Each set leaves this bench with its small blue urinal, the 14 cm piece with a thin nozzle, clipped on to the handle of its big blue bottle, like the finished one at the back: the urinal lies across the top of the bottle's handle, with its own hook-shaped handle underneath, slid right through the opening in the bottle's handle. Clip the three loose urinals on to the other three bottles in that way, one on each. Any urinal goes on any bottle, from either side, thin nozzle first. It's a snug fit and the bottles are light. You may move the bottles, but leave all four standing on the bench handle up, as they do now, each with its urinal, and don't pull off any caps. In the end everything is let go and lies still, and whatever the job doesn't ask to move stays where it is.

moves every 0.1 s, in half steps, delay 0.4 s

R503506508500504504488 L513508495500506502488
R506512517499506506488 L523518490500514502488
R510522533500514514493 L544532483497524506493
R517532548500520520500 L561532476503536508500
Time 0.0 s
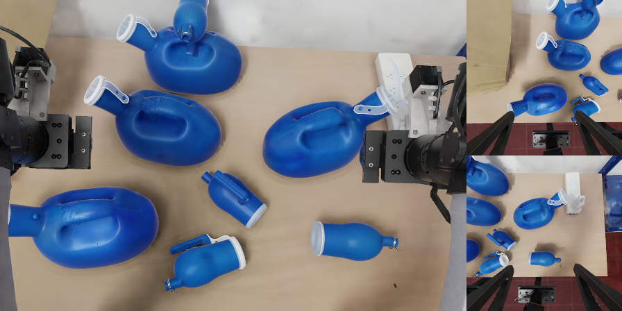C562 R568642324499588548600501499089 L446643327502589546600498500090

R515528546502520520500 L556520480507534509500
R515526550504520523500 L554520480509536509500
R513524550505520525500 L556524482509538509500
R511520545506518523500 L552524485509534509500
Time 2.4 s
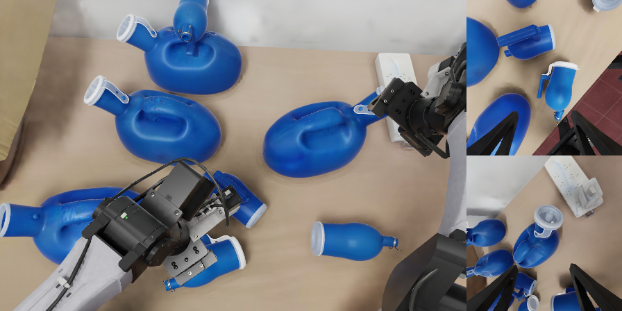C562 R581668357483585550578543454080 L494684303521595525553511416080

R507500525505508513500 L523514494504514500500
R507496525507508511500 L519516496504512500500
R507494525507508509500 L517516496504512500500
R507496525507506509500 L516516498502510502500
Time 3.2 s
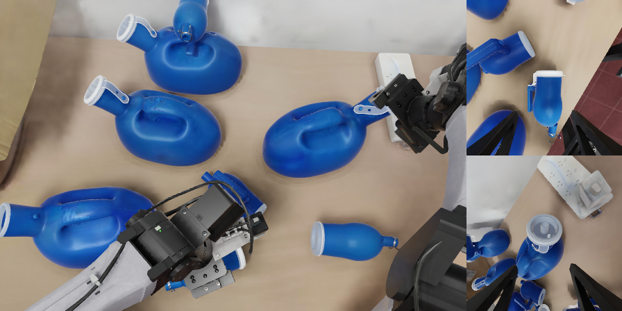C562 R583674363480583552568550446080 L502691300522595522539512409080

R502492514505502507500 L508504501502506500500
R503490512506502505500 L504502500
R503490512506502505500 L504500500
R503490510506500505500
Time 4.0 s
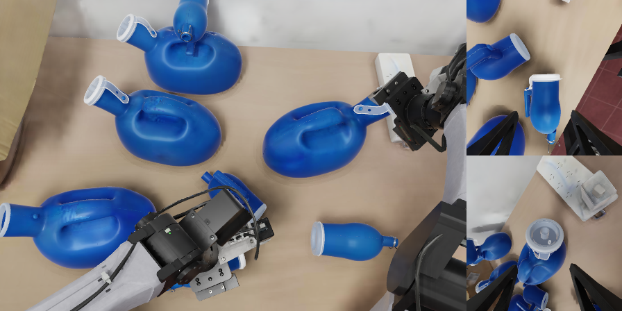C562 R583675365478582553565553445080 L504692299522595522536513408080

hold
hold
hold
R500508504 L502510502
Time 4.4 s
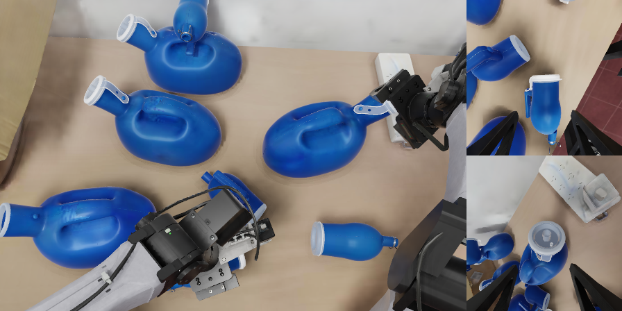C562 R584674366478581554565554446080 L504692299523595522535513407080

R497516510 L504520504
R491536523 L509540507
R487550529 L515550512
R487548525 L515540512502502498500
R482550520 L516532516
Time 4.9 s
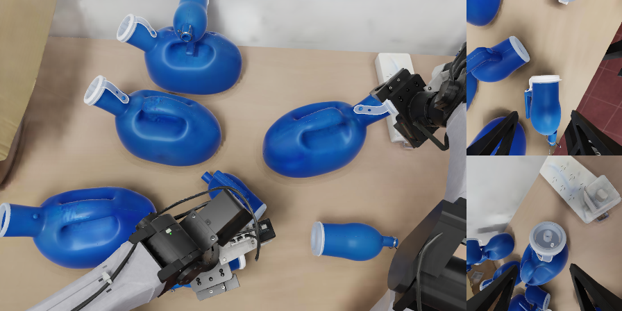C562 R584674367478580555565555447080 L504694300522595522534513407080

R480548516 L518524516505500494500
R481550512 L516526516504500496500
R483550508494500499500 L513524513
R485544504492502497500 L511518511
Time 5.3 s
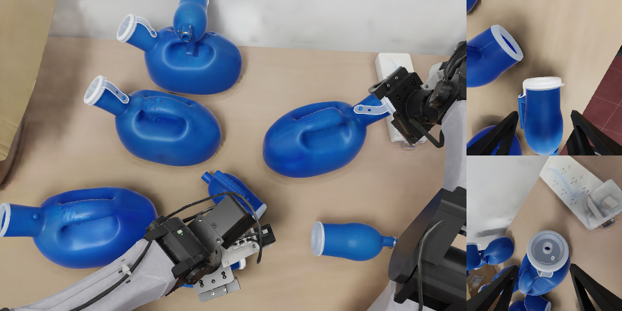C562 R584678371478579557564556447080 L505701300521596520534513407080

R488542503492502497500 L509514509
R488540503492500497500 L507514509
R490542503492500497500 L507516507
R490544503492500497500 L507516507
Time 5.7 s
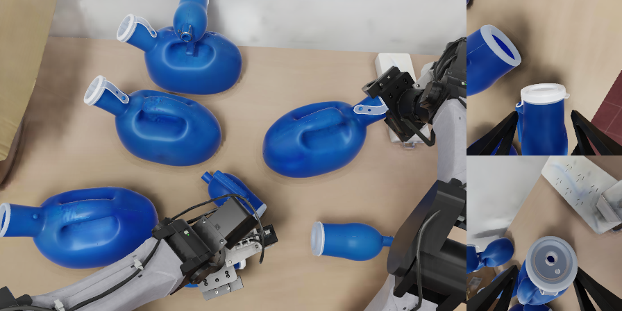C562 R583682374477579557564556447080 L507706302522595521534513407080

R490538499492500495500 L506512505
R490530495492500495500 L504506504
R491528493492500495500
R493528491492502495500
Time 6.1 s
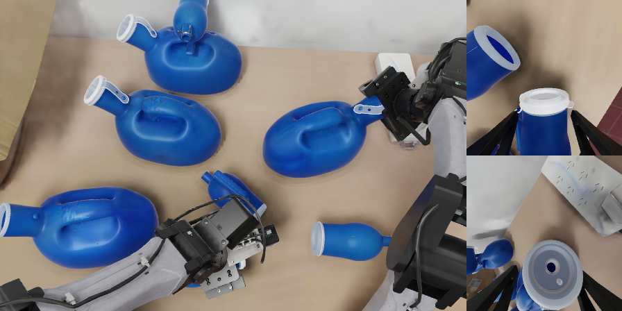C562 R582684376477579557563557447080 L508708303522595522533513407080

R493528491492502495500
R491528491492500495500
R493522491494500497500
R499512494
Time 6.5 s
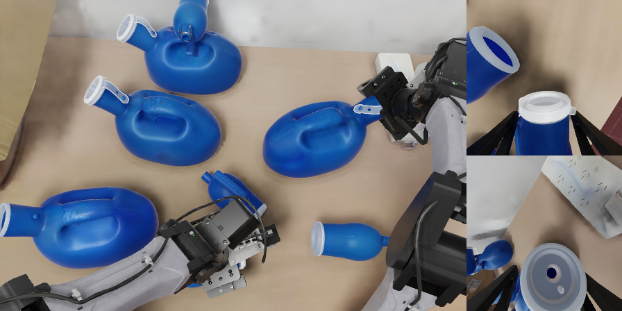C562 R582685376477579557563557447080 L508709303523595522533514407080

R502508496
hold
hold
hold
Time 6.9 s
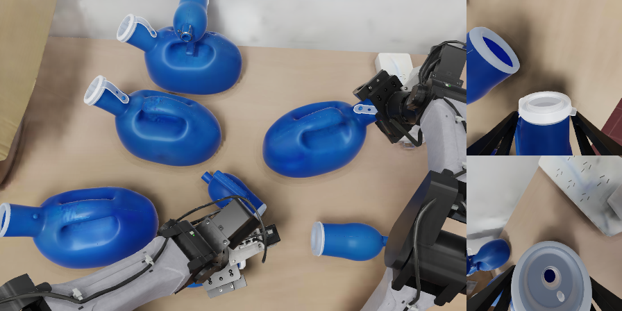C562 R580688376478580555564555446080 L508709303523595522533514407080

hold
R500500498500500500460 L498500500500500500460
R500498498500500500460 L498500500500500500460
R500498498500500500460 L498500500500500500460
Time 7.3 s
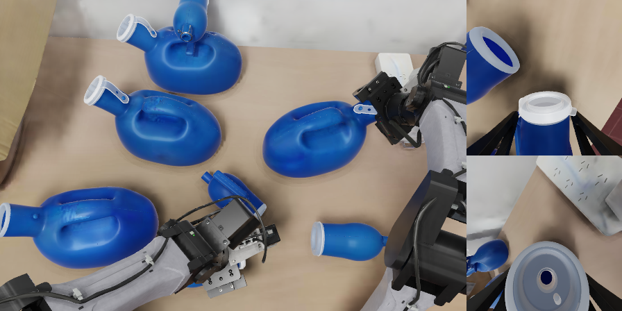C562 R581688375478581555564554446080 L508709303523595522533514407080

R500496500500500500460 L498500500500500500460
R500496500500500500460 L498500500500500498460
R500496500500500500460
R504488496 L506482501498498496490
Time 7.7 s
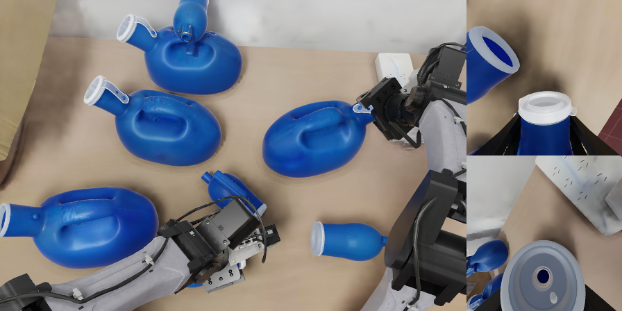C562 R581688375479581555564554445054 L508709303523595522533514407062

R507480493 L514466501499496494490
R514480485 L529440507495490487490
R518480480 L543416513494484481490
R525478475 L555398516493478475490
R528478469 L555400510489474473490
R526476465 L554404502485472472490
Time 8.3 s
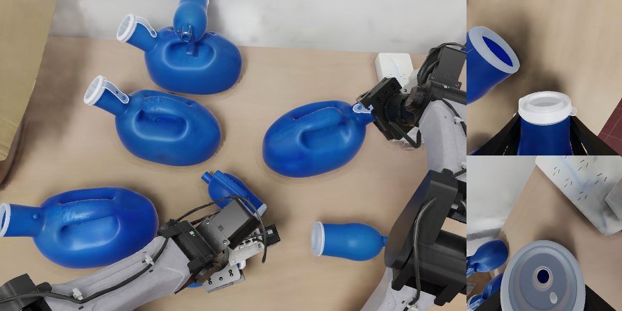C562 R581688375479581555564554445054 L510706304523595523535514407062

R520476464 L549416497485474474490
R518474462 L555418498483472472490
R514472461500494500490 L560422502479470470490
R508472467500494502490 L552438502483476474490
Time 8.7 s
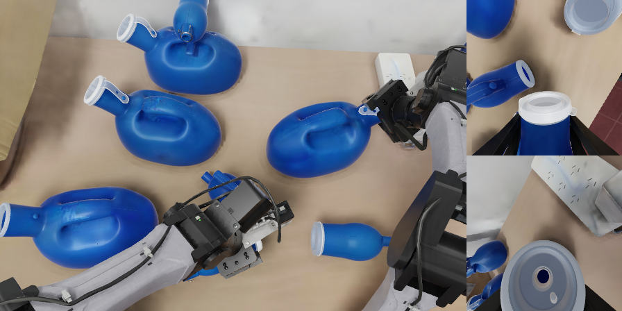C562 R585689373479581555564554444054 L518693309532591526547508412062

R508472467502494502490 L555444510481472472490
R508470467502494502490 L559448516479470470490
R510470465502494502490 L568444538480466464490
R510470465502494502490 L571442554482462460490
